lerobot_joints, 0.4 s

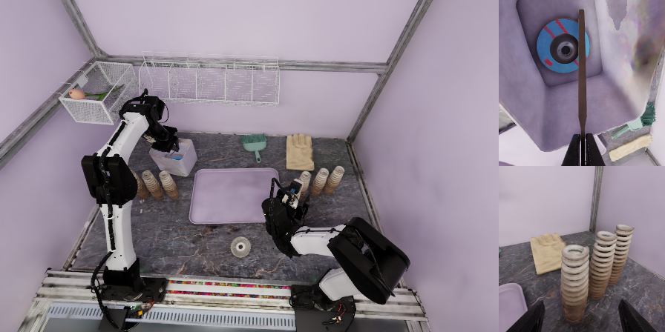R joints 43 85 22 40 73 18, 313 -235 147, 85 -52 -12, -52 -85 6, 69. L joints -1 129 128 -73 13 -73, 496 259 151, 24 -24 -94, 91 -30 30, 5. Camera -107 -62 824, 62 1 -79, 4 -100 1
{"right_j1.pos": 43.1, "right_j2.pos": 84.8, "right_j3.pos": 22.2, "right_j4.pos": 39.6, "right_j5.pos": 72.6, "right_j6.pos": 18.3, "right_grip.pos": 76, "left_j1.pos": -1.2, "left_j2.pos": 129.4, "left_j3.pos": 127.8, "left_j4.pos": -73.2, "left_j5.pos": 13.2, "left_j6.pos": -73.4, "left_grip.pos": 5}

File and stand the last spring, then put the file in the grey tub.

{"right_j1.pos": 43.7, "right_j2.pos": 83.7, "right_j3.pos": 23.2, "right_j4.pos": 39.6, "right_j5.pos": 73.0, "right_j6.pos": 19.0, "right_grip.pos": 76, "left_j1.pos": -1.1, "left_j2.pos": 130.8, "left_j3.pos": 129.2, "left_j4.pos": -75.4, "left_j5.pos": 14.1, "left_j6.pos": -72.4, "left_grip.pos": 0}
